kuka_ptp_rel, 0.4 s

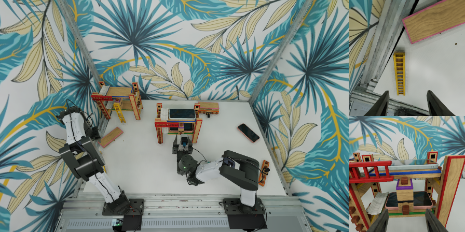R joints 67 111 46 74 68 -7, 306 8 188, 100 -2 4, -2 -100 -3, 53. L joints 33 107 97 -80 0 5, 291 495 145, -2 0 -100, 47 -89 -1, 53. Camera -114 65 896, 62 -2 -78, -1 -100 2

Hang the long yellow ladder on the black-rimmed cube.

R: PTP_REL {A1 0.00, A2 0.00, A3 0.00, A4 -0.09, A5 0.00, A6 0.00}
R: GRIP(52.9)
L: PTP_REL {A1 2.82, A2 0.81, A3 -5.67, A4 5.43, A5 -0.72, A6 1.77}
L: GRIP(54.0)
